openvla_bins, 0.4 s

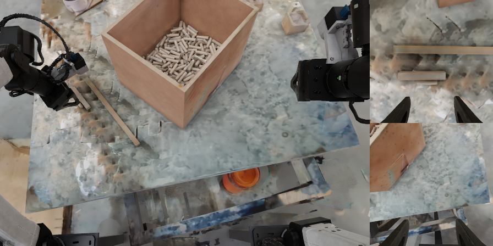R 241 -77 498, -5 -10 99, 100 -2 5, 60. L -327 -80 744, 25 17 95, 65 70 -30, 56. Camera 741, 2 -37 -93

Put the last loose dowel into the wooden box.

128 128 128 128 128 128 163 128 129 131 128 128 128 151
